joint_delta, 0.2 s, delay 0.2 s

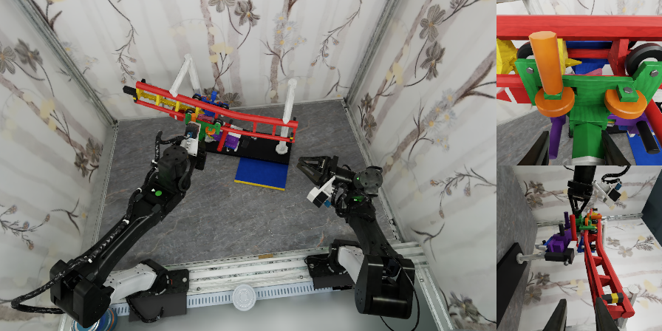R joints -12 55 22 54 -75 -66, 249 -192 294, 44 89 8, 2 -10 99, 25. L joints -36 69 56 -3 -21 8, 360 124 317, 94 -23 -25, -29 -92 -26, 46. Camera -129 -4 961, 50 -3 -86, -10 -99 -2

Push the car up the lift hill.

R500500500500500500499 L530491506484542510499
